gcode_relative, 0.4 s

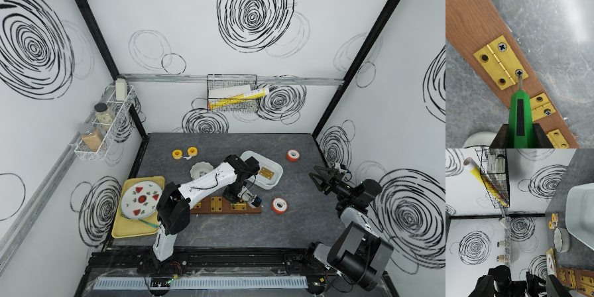R 298 -327 251, 71 71 0, -1 1 -100, 49. L 228 10 141, 1 0 -100, -86 50 -1, 21. Camera -122 74 900, 64 -2 -77, 0 -100 2

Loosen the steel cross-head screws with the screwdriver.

T1 G91 G1 X0.0 Y0.0 Z0.0 A0.0 B0.0 C0.0 S49.2
T2 G91 G1 X1.6 Y0.4 Z0.2 A0.2 B0.2 C0.0 S0.0
